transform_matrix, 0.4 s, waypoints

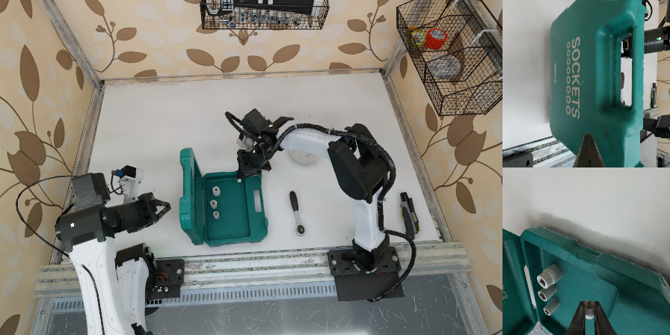R 278 33 55, -12 51 -85, 16 -83 -53, 8. L 123 223 200, 45 -58 -68, 3 -75 66, 0. Camera -175 31 917, 49 -3 -87, -6 -100 0
right matrix: 0.979 0.161 -0.122 0.278 0.201 -0.835 0.513 0.033 -0.019 -0.527 -0.850 0.055; gripper: 0.008
left matrix: 0.893 0.032 0.448 0.123 0.318 -0.749 -0.582 0.223 0.317 0.662 -0.679 0.200; gripper: 0.000

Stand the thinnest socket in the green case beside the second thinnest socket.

right matrix: 0.834 0.541 -0.108 0.247 0.473 -0.601 0.644 0.053 0.284 -0.589 -0.757 0.080; gripper: 0.003
left matrix: 0.894 0.033 0.447 0.123 0.318 -0.747 -0.583 0.223 0.315 0.663 -0.679 0.200
